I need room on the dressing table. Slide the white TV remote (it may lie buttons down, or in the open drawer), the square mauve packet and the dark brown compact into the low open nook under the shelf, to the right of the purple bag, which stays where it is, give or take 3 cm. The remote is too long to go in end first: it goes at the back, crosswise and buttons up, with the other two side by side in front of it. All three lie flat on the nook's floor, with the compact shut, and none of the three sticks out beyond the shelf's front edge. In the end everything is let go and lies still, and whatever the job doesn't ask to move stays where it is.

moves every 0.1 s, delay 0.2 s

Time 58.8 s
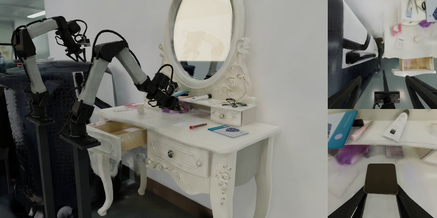C512 R515572593558555560572501431057 L376510650538586533569498427091

R495503512505506495490
R498499508505506495490
R500496505505506496490
R501493502504505496490
R502493500504505496490
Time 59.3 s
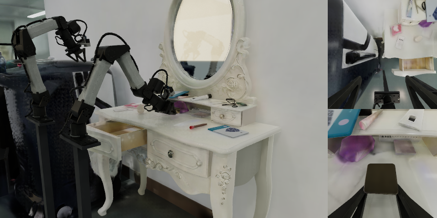C512 R510578599559554560571500430057 L376510650538586533569498427091

R502494500503504497490
R501494500503504497490
R501494500503504497490
R501494500503504497490
R501494500503504497490
R501494500503503497490
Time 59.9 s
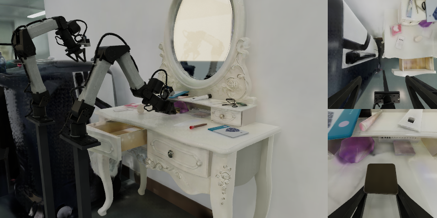C512 R511577599560554559570500429057 L376510650538586533569498427091

R501494500503503497490
R501494500503503497490
R501494500503503497490
R501494500503503497490
R501494500503503497490
R501495501503503498490
R501495501503502498490
R501495501502502498490
R501497500
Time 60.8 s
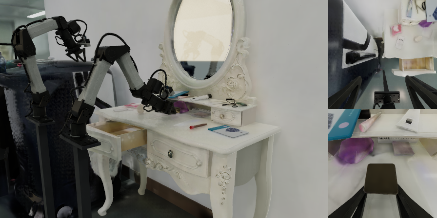C512 R511577599562552559569500428057 L376510650538586533569498427091

R500498500
R500498500
hold
hold
R501502501
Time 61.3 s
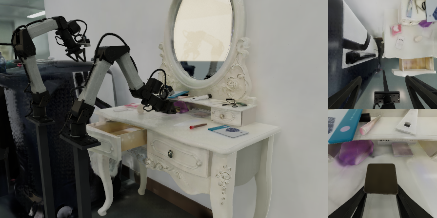C512 R511576599563550559568500427057 L376510650538586533569498427091

R503505502500500501490
R506515505499500502490
R510523508498500503490
R514526512498500503490
R518522515499500502490
R518523515498500503490
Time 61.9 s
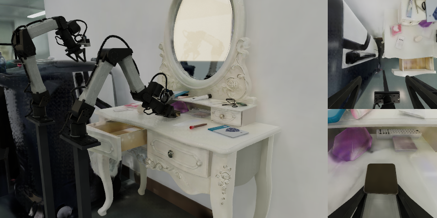C512 R512583600562553557568500427057 L376510650538586533569498427091

R517529514496500504490
R517531515494500506490
R518533516492500508490
R518535516491500510490
R517536516490500511490
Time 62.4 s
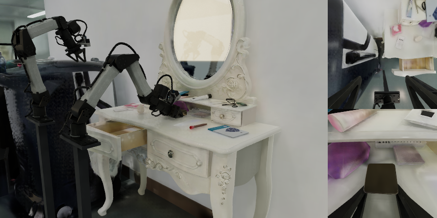C512 R522583609565547560568500426057 L376510650538586533569498427091

R511532511490499510490
R507527507491499509490
R502521504492499508490
R502515504494499507490
R502511504495499505490
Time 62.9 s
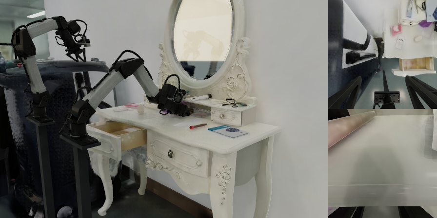C512 R532583618565546560567500426057 L376510650538586533569498427091

R503507504496499504490
R503505505496499503490
R503503505497499503490
R502502504497499502490
R502502504497499502490
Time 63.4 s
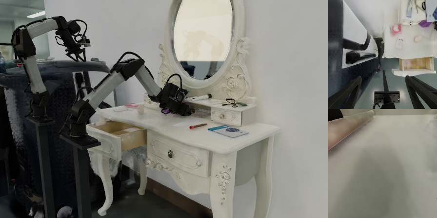C512 R534583619565548559567501426057 L376510650538586533569498427091

R501502503497499502490
R501503503498499502490
R500504502497499502490
R500504502497499502490
R500504502497499502490
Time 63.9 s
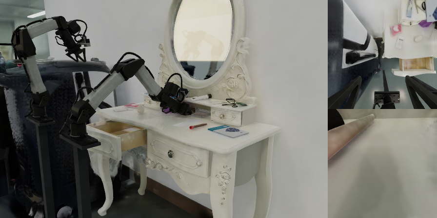C512 R534583620564548559568501426057 L376510650538586533569498427091

R500504502498499502490
R501503502
R500503501
R500503501
R500503501
R500503501
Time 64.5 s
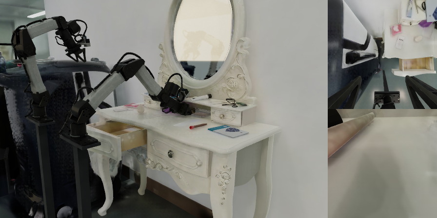C512 R535583620564549559568501426057 L376510650538586533569498427091

R500503501
R500503501
R500502501
R500502501
hold
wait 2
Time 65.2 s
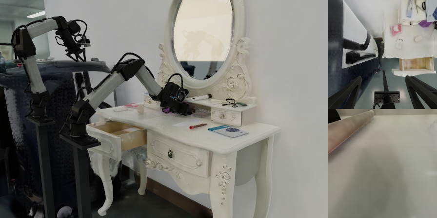C512 R535583620564550559568501426057 L376510650538586533569498427091

hold
hold
hold
hold
R499501499499500500516
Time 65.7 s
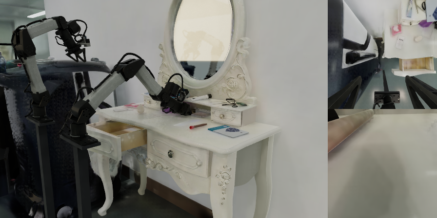C512 R535583620564550559568501426057 L376510650538586533569498427091

R499501499499500500516
R499501499499500500511
hold
hold
hold
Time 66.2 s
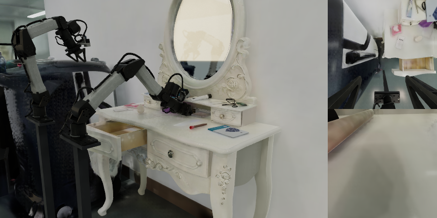C512 R535583620564550559568501426072 L376510650538586533569498427091

R495499496
R491497492
R480493482
R469488471
R462483463
R462478462501500499500
R467472462504500495500
R471466461507500492500
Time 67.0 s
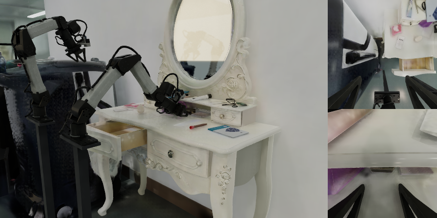C512 R525583612562554557568500426072 L376510650538586533569498427091

R475461461509500490500
R479455460511500487500
R483452462513499486500
R484451465514499485500
R486453471513498486500
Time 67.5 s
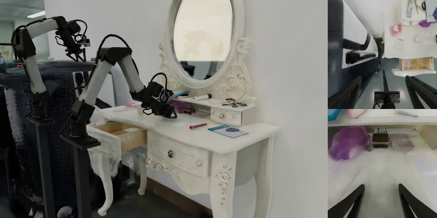C512 R510581595563553557567500426072 L376510650538586533569498427091

R486456475512498486500
R489460480511498487500
R490464483510498489500
R494468488508498490500
R495471491507498491500
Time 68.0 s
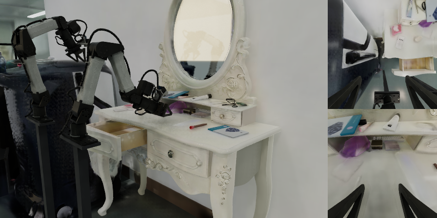C512 R503574583567543560567501425072 L376510650538586533569498427091

R497474495506498492500
R498477496506498493500
R499478497505499494500
R499479496505499494500
R499480496505499494500
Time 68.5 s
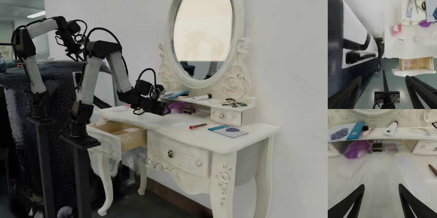C512 R502571581568539562567501426072 L376510650538586533569498427091

R499480496505499494500
R499481496504499495500
R499481496504499495500
R498482496504499495500
R498482496504499495500
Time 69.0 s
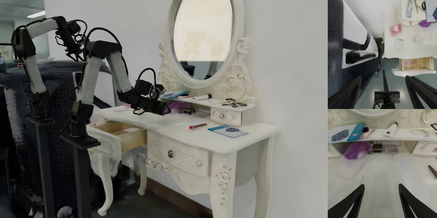C512 R502571581568538562567501426072 L376510650538586533569498427091

R498482496504499495500
R498482496504499495500
R498482496504499495500
R500483497504499495500
R501487499503499496500
R500494500
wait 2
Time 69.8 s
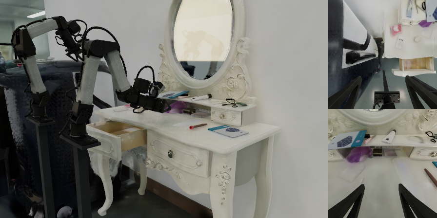C512 R502566580569533564568501426072 L376510650538586533569498427091

hold
hold
hold
hold
hold
hold
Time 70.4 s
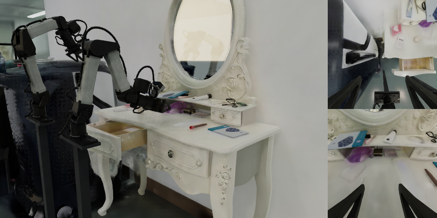C512 R502566580569533564568500427072 L376510650538586533569498427091

hold
hold
hold
hold
hold
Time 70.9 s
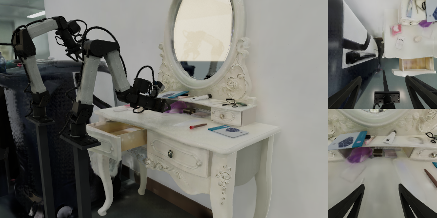C512 R502566580569533565568500427072 L376510650538586533569498427091

done
